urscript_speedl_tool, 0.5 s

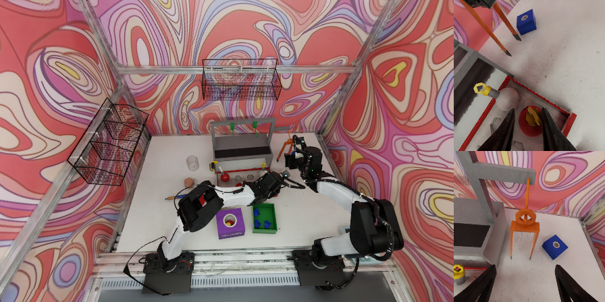R 325 714 577, -6 44 90, 99 -10 11, 73. L 216 798 472, 44 60 67, 58 39 -72, 34. Camera 891, 0 77 64, 100 1 0

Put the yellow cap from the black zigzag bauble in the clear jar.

speedl(in_tool([0.000, 0.000, 0.000, 0.00, 0.00, 0.00]), a=5) # right
rq_move(58) # right
speedl(in_tool([0.001, 0.001, 0.000, 0.00, 0.00, 0.00]), a=5) # left
rq_move(160) # left
